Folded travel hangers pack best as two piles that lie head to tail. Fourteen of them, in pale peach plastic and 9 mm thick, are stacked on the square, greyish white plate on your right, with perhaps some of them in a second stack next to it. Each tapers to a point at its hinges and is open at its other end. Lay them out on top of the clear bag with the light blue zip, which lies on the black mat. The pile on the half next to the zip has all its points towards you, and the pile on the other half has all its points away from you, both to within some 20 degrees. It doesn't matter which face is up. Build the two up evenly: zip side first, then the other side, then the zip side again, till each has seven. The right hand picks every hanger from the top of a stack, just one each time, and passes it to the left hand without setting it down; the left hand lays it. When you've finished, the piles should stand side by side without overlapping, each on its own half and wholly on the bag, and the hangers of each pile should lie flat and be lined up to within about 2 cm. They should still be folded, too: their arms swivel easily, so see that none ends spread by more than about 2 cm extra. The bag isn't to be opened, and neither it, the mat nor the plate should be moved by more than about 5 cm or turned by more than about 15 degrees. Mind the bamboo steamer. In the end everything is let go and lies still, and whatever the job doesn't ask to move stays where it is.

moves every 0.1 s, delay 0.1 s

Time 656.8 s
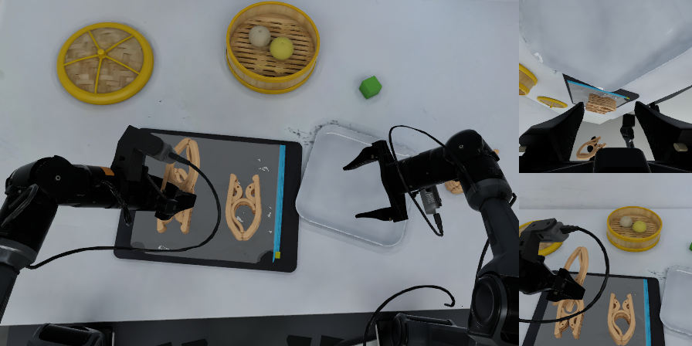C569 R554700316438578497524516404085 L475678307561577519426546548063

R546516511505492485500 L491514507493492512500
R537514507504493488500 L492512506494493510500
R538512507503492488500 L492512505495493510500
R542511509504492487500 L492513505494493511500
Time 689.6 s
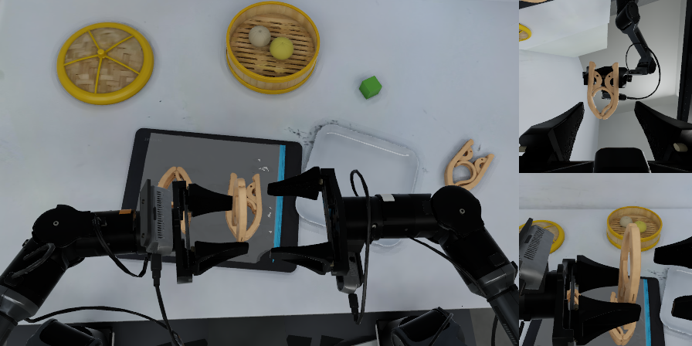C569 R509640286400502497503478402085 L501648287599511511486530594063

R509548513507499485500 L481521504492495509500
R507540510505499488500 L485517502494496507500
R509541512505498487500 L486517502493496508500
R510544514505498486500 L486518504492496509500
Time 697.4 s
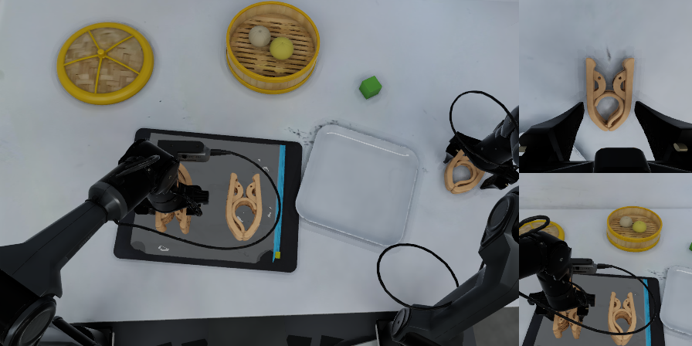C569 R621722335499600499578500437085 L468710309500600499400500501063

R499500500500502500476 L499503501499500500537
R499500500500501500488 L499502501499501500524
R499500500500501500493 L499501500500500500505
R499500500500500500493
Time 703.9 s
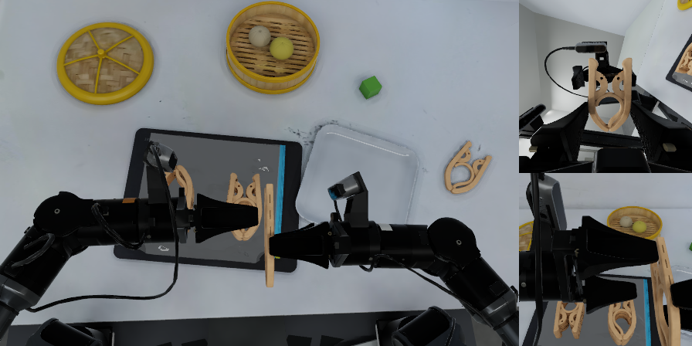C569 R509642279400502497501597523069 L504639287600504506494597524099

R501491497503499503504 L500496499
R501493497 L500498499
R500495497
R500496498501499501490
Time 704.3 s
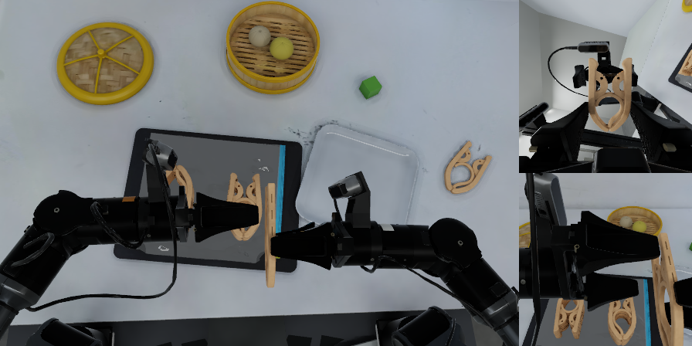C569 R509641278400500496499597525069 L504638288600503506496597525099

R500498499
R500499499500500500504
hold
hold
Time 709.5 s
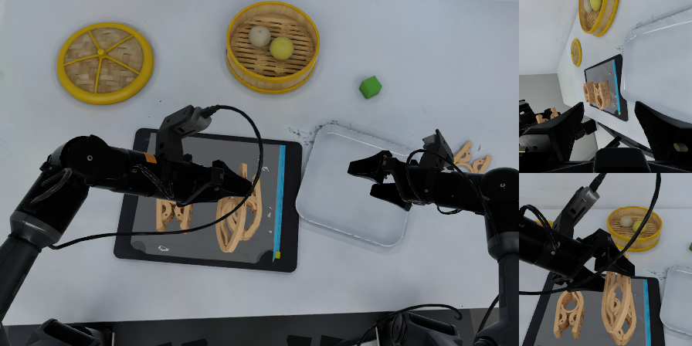C569 R554683317430566528564575482085 L498663303579561503439579512063

R530514509493506492500 L497519509498499513500
R534515511492506491500 L498520511498499514500
R540517513491507489500 L499522513498498516500
R530513509492505492500 L498518510499498513500
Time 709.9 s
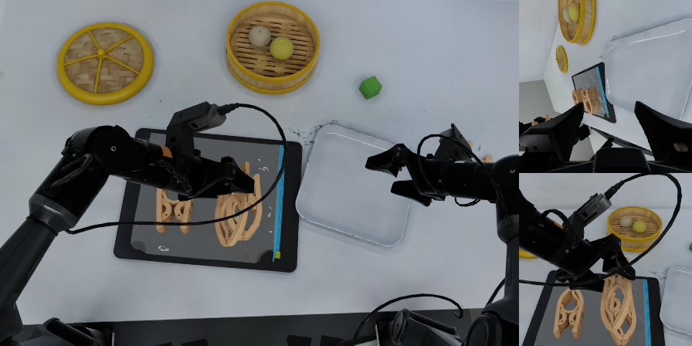C569 R565688321439575526570566474085 L499669307570571502429569510063

R531514508492506491500 L498519509499498513500
R535515510492506490500 L499520510499498514500
R540517511491507489500 L500522513499498516500
R532514509493506491500 L498518510500498513500
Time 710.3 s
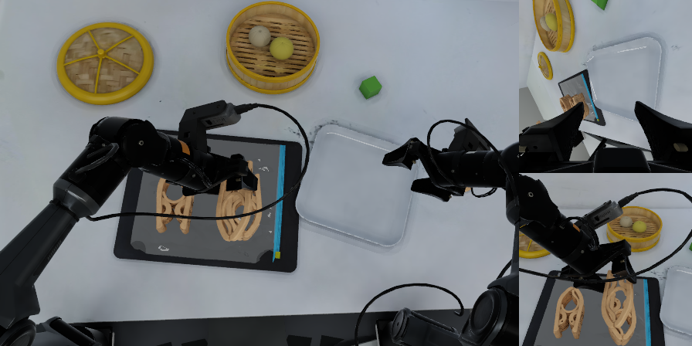C569 R575693324449583522576556465085 L500675310559581501420559508063

R532514509494507491500 L498518509500498514500
R536516510493508490500 L499520509500498515500
R542518512492508488500 L500523510500497517500
R534514511495507490500 L498518508500497513500
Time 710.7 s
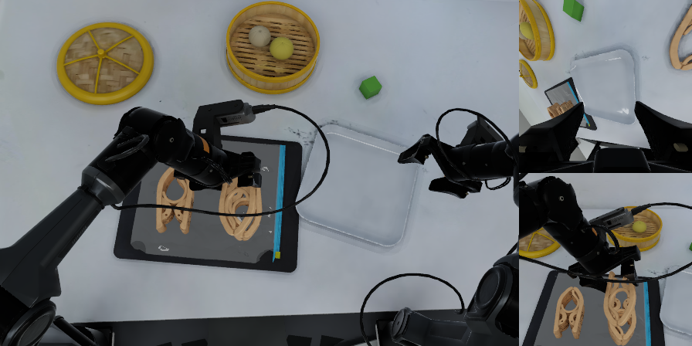C569 R585698326458589516579545458085 L501682313547588502412546507063

R534514511495507490500 L497518507500497513500
R537516511495508489500 L498518508501497514500
R542518513494509487500 L499522509501497517500
R534515510495507489500 L498517507501497513500
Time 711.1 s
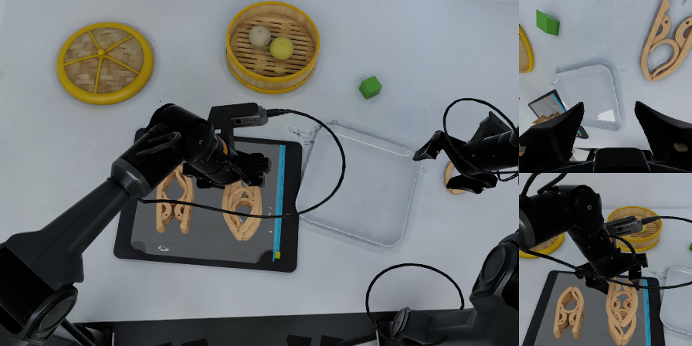C569 R596703329469594511581532451085 L502688316534594502406534506063

R535515510495507489500 L497517506501497513500
R538516510495507488500 L497517506501497513500
R541518511495508487500 L498518507501497514500
R534514509497507489500 L496515506501497512500
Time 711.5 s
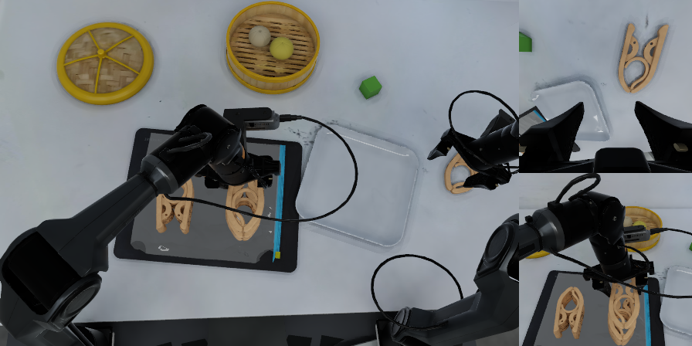C569 R606708331481598504582519445085 L503694317521598503402521504063

R530512508497507490500 L495514505501497510500
R527511508497507490500 L495512504501498509500
R525510508498506491500 L496511504501498508500
R521509507499506492500 L496509503501498507500
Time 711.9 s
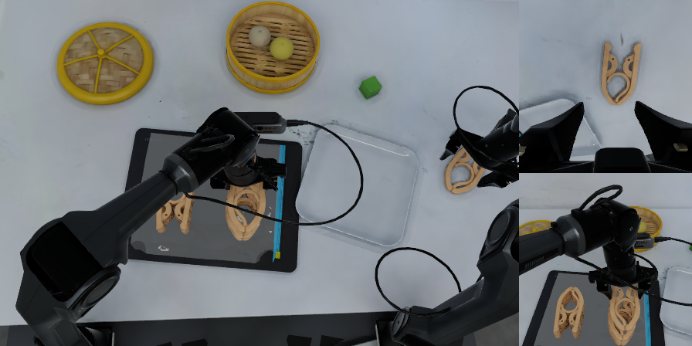C569 R615712333491600499580507440085 L504699318512599503401512503063

R517507507499504493500 L495507503501498506500
R514505506500504494500 L495505503501498505500
R509506506501503495500 L495505502501498504500
R505507505502502497500 L494506502500499504500
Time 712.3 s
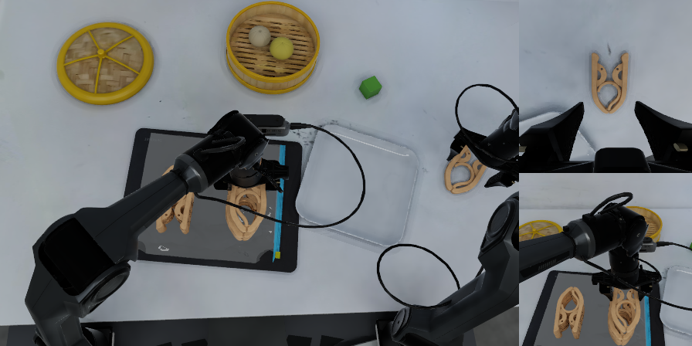C569 R620715334497600496578500438085 L504702319508600503400508502063

R503509505502502498500 L494508502500499504500
R502511503 L494509501499499504500
R501510502 L494507501500499503500
R501507502 L494504501500499503500
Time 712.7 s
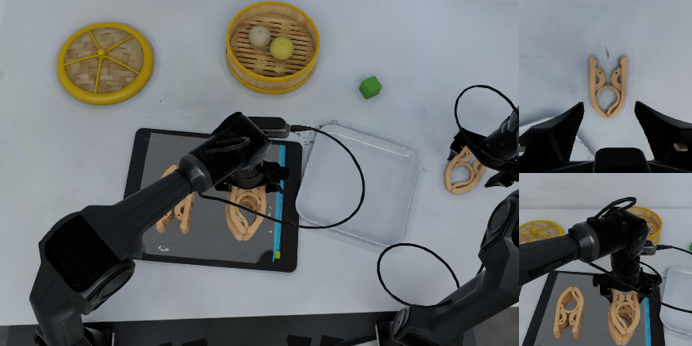C569 R621717334498600497578500437085 L504704319506600502400506502063

R501504503 L494502501
R501503502 L494502501
R501502502 L494501502
R501502503 L494501501
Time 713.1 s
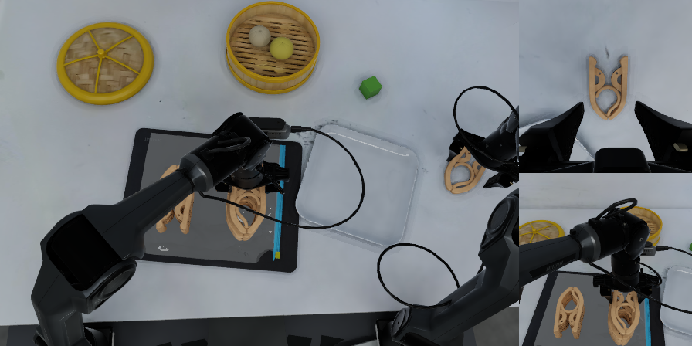C569 R621718334498600497578500437085 L504705319505600502400505502063

R501502502 L494501501
L495501500
L496500500
L498500500
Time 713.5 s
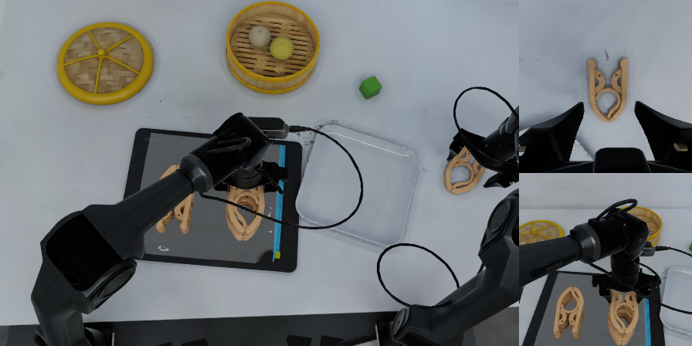C569 R621718335499600498577500436085 L503705319504600502400504502063

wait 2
R499506500 L499503500498500502500
R498512500 L498507500496499504500
R499514500 L499509500496499504500
R499513500 L501508502498500503500
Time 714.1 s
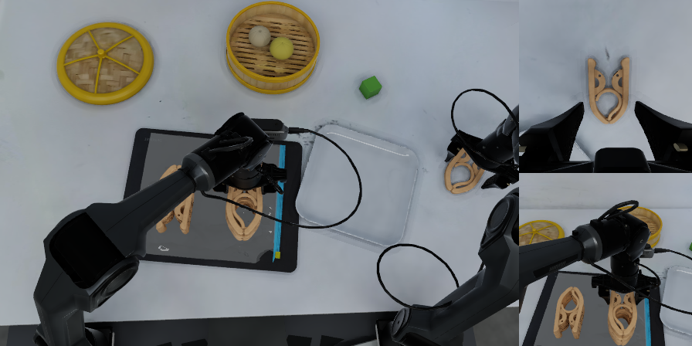C569 R621720335499600498577499436085 L502707319501600500400501501063

R500509501 L502505502
R500506501 L502503503
R500503501 L503501502
L503501502
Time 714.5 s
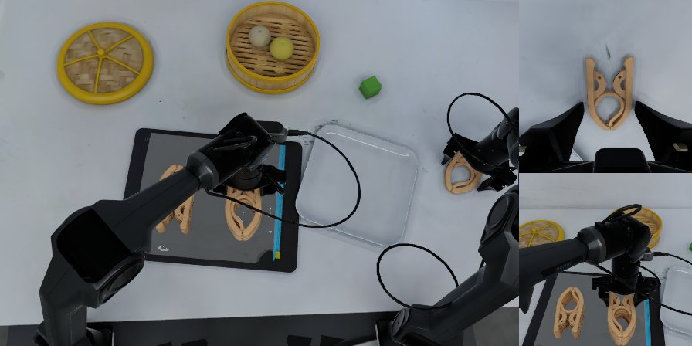C569 R620724335499600498577499436085 L502709318499600498400499501063

R500500500500499500476 L503501502500500499537
R500500500500499500476 L503501502500500499537
R500500500500499500487 L503501502500500499525
R500500500500500500494 L502500502500500499505
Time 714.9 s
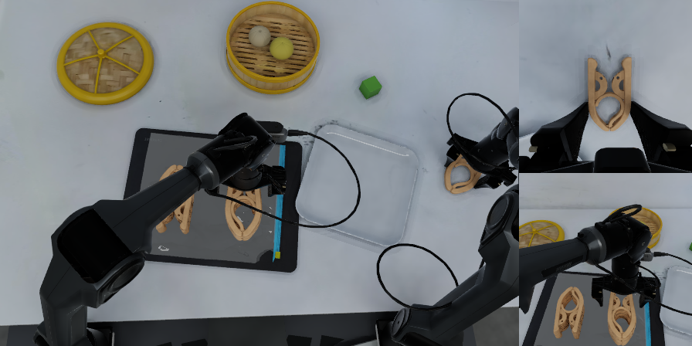C569 R620724335499600498577499436068 L502709318498600498400498501097

R500500500500500500494 L502499502
R500500500500500500494 L501499501
R500500500500500500504
R498493499501502501500 L500492500501502497500
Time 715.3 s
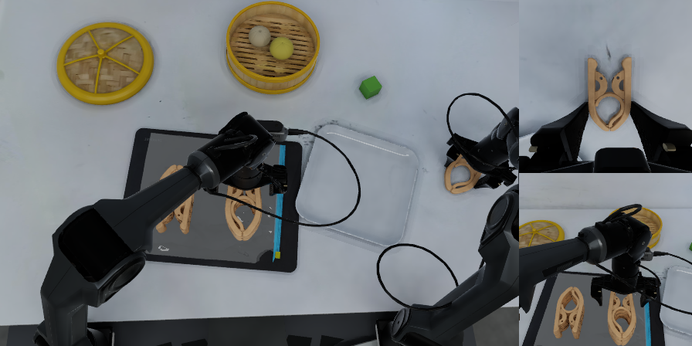C569 R620724335499600498577499436068 L502709319499600498400499501099

R495486499501505503500 L500485500502503495500
R486473497502509506500 L499476499503506491500
R477461496502512508500 L499469498504508488500
R468460495502513511500 L498469497505509487500
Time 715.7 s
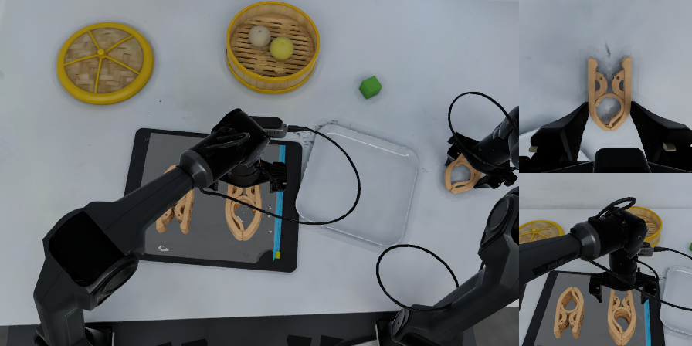C569 R619720334497600499574501433068 L502704319504600500400504505099

R462464494502513512500 L498470497505510487500
R461471493501511512500 L499474497504509488500
R457478491500511513500 L499475496504509488500
R454484489498511514500 L498475495504509488500
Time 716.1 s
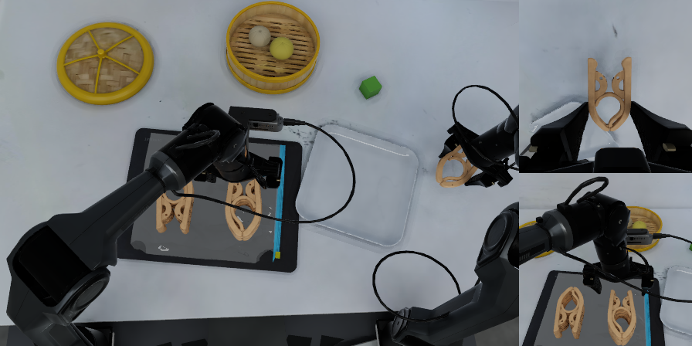C569 R609710333487599502564510424068 L501695319518598504403517515099

R451486488498511515500 L498474494505509487500
R463489491498509512500 L499481496504507491500
R463490491498508512500 L499481495504507491500
R460491490498509512500 L498480494504507490500
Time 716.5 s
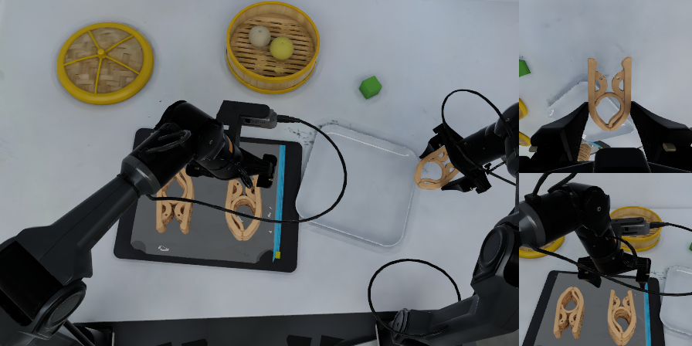C569 R597707330475597502554515418068 L501688319529595507407527524099

R453490488497510514500 L496476493505508488500
R462491491498508512500 L498481494505506490500
R462490491497507512500 L498482494505507490500
R459489490497508513500 L498482492505507489500
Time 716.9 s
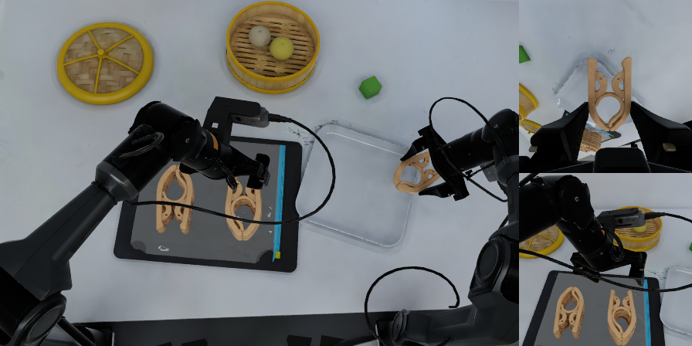C569 R585706327465594502545519412068 L500682317539591509412535532099

R453488488496509514500 L496479491506508488500
R463490490496507512500 L498483493505506490500
R463488491496507512500 L498483493506506490500
R460486490496507513500 L498484491506507489500
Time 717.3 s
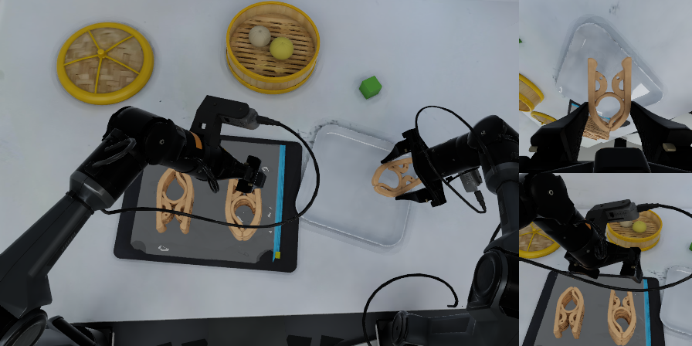C569 R573704324455589502535520409068 L498676315550586510419542540099

R454484488495508515500 L497481489507508488500
R465487490496506512500 L498485491506506491500
R466485490495506512500 L498486491506506491500
R463482489495506513500 L498487490507506489500
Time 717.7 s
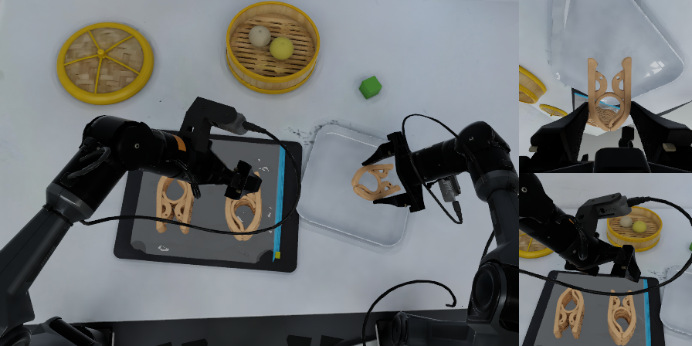C569 R562702321446584502526519405068 L497671313559580512427547549099

R456479487494507515500 L498485488508508488500
R466482489495505512500 L499488491506505490500
R467481489495505512500 L500488490507505490500
R465478488494505513500 L500489488507506490500
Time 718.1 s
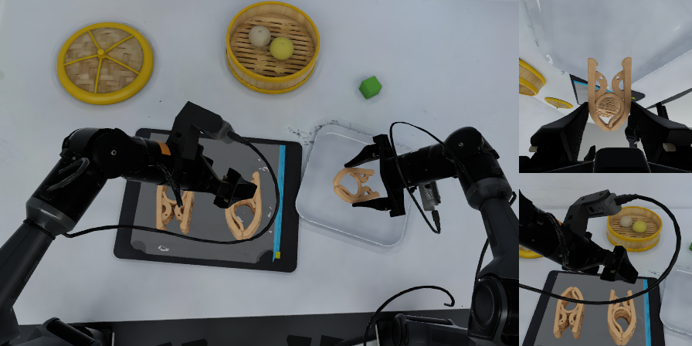C569 R552698318437578502518517403068 L496668310568572513435551557099

R459474486493506515500 L500487486509507488500
R469479489495504512500 L500489489507505491500
R470477488494504512500 L501489488507505491500
R468474486494504514500 L501489487507505490500
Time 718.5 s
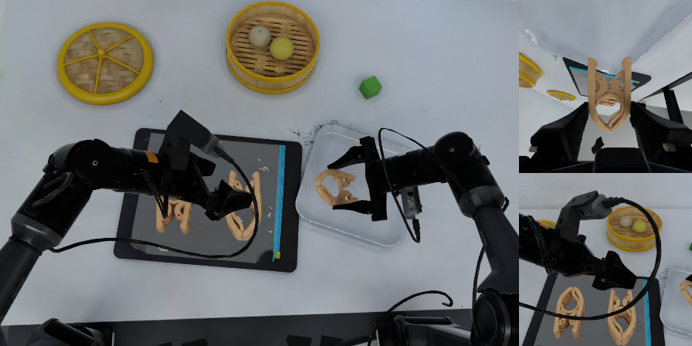C569 R542693315429570502511514402068 L496664307575564513445552565099

R462470483493504516500 L501488484509506488500
R472476487494503513500 L501490488507504491500
R473474487494502513500 L501490488507504491500
R472470485493502514500 L501489486508505490500
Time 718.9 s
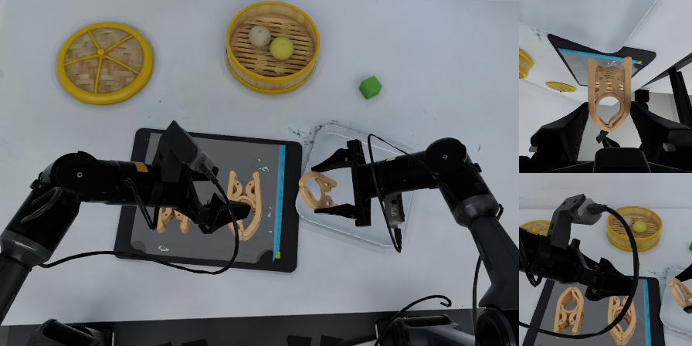C569 R533686311421562501505509401068 L497661303582556513454551572099

R467465481492503516500 L501487482509506488500
R475472485494502513500 L501490486507504491500
R477470484494501513500 L501489484507505491500
R477466483494501514500 L501488482508505491500
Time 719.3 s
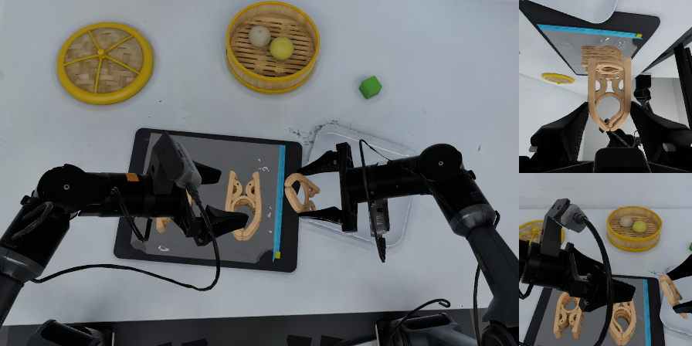C569 R525679307415552500502503400068 L497658299588546514462548579099

R473460480492501516500 L501486479509506489500
R479469484493501513500 L501489483506505491500
R481467483493501514500 L501488482506505491500
R481464481493501515500 L500487480507506490500
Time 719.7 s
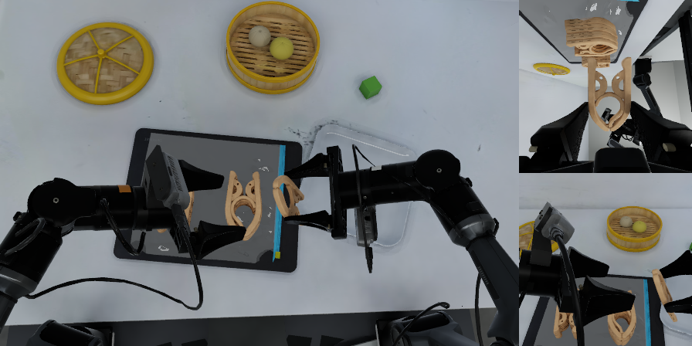C569 R518671303409541499500497400068 L497654295592537514470544585099

R478458478493501517500 L500485477509507489500
R484467484494501513500 L500489482507505491500
R486466485494501513500 L500488482507505491500
R486462484493501515500 L499487481508505490500
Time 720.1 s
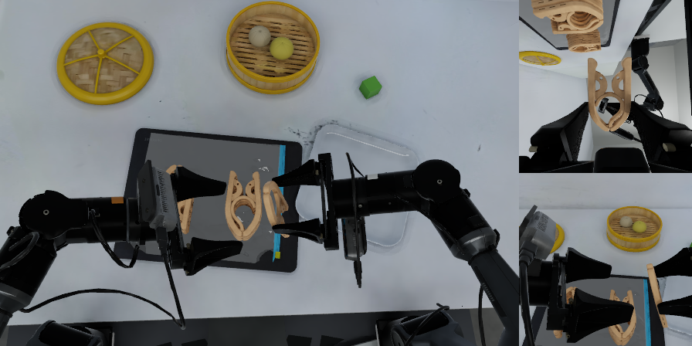C569 R512661297404529497500490400068 L497651290596527512478538590099

R484456480492501517500 L499484478509506488500
R487454479492501517500 L499482477509507488500
R490457481492501516500 L500482479508506489500
R493462484493500514500 L500484481507506491500
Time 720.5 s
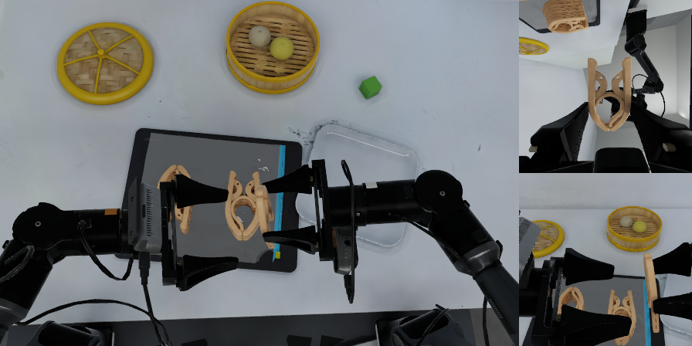C569 R508650291401515496501484401068 L497646285598516509487531594099

R495468487494500512500 L500487484505505492500
R497472490495500510500 L503493489503503495500
R498475491496500509500 L504497494501502497500
R499478492497500508500 L505499497
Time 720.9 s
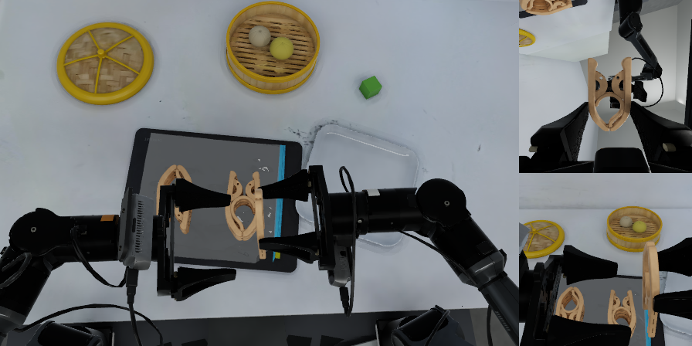C569 R506643287400506496503478403068 L498642282599509506492525596099

R499479493498500508500 L505500499
R500480494498500507500 L505500500
R500481494497500507500 L505500500498500499500
R500482494497500507500 L505500501
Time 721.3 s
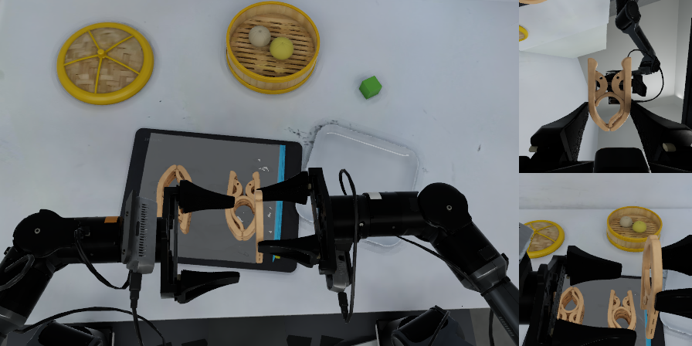C569 R505639286400501496504476403068 L499642281599509505493524597099

R500482494498500506500 L505499501
R501485496498500505500 L503499501
R501488497499500504500 L502499500
R501489497499500504500 L502498500
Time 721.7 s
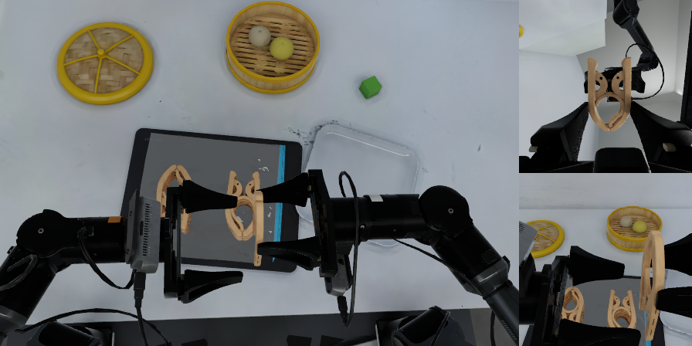C569 R505637285400498496504475403068 L500642281599509505492525597099

R501489497499500504500 L502498500
R501489498499500504500 L501498500
R501490498499500504500
R501491498500500503500
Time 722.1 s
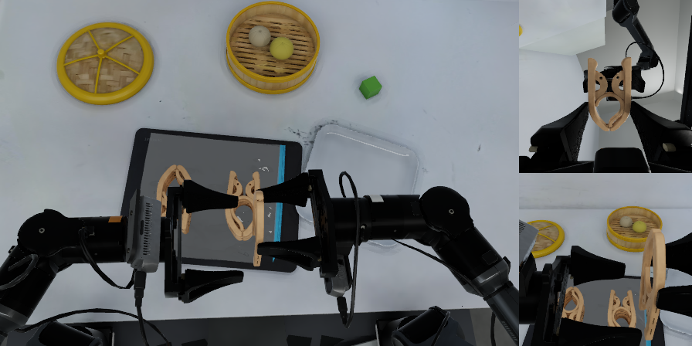C569 R505636285400497496504474403068 L500642281600508505493525596099

R501494498
R501497499
R500498499
hold
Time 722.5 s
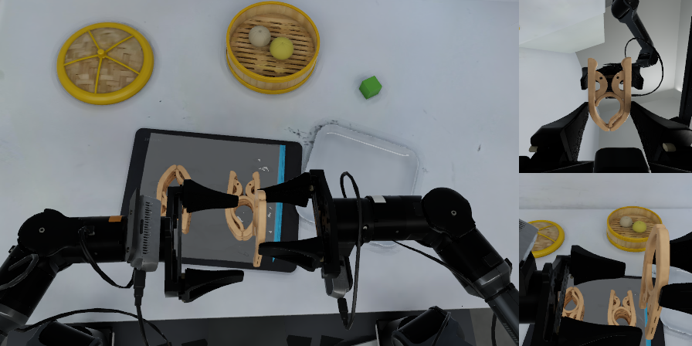C569 R505635284400495496505474403068 L500642281600508505493526596099

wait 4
L509502500500501499495
L517504501499501498495
L520505503
L518506504
L512506503
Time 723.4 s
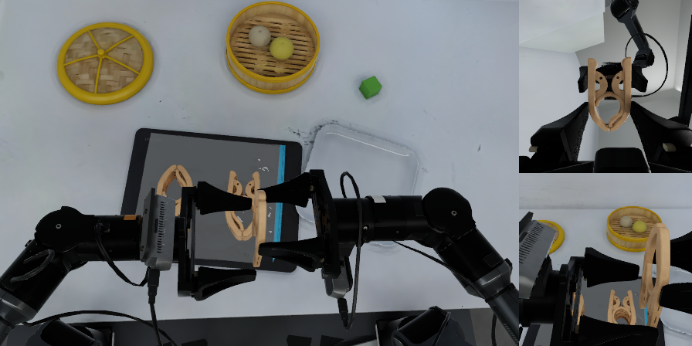C569 R505635284400495496505474403068 L505642281600506503495527596095

L508505503500499500500
L504503502
L503503501
L501503501500500500463
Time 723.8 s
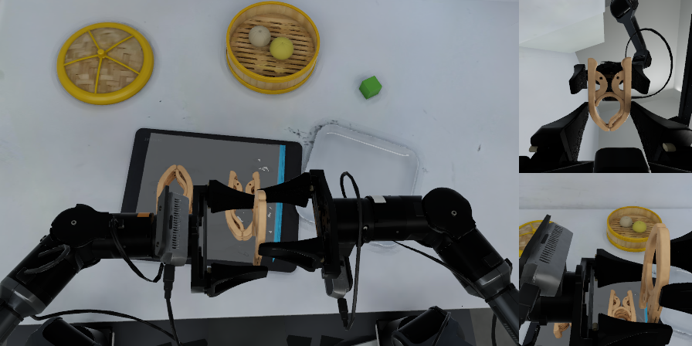C569 R505635284400495496505474403068 L508644282600506503495527596095

L501503501500499500463
L500503501500499500477
L500503501499499501494
L500503501499499501494
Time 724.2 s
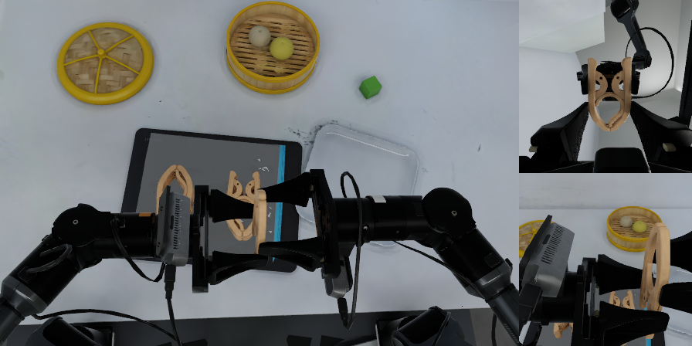C569 R505635284400495497505474403068 L508644282600505503496527596064

L500503501499499501494
R500500500500499500518 L500503501500499501504
R500500500500499500518 L500502500
R504501500499500500511 L496502499
R508502501 L492500497
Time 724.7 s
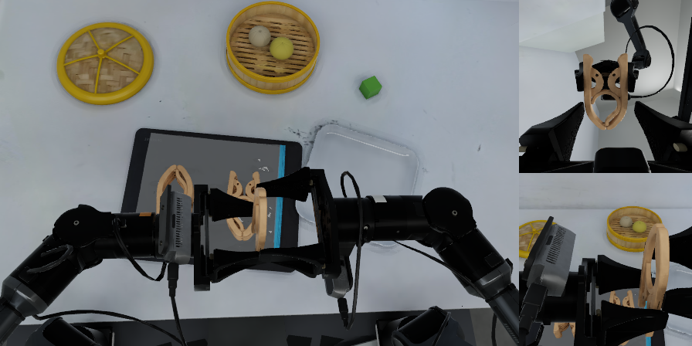C569 R505634284400495496505475403084 L508645283600506505493527596064

R513504504499501499500 L480507499497498503500
R515507506499502498500 L470513500495495505500
R516511509499504496500 L468520504492493509500
R516514510500506495500 L470524507490492511500
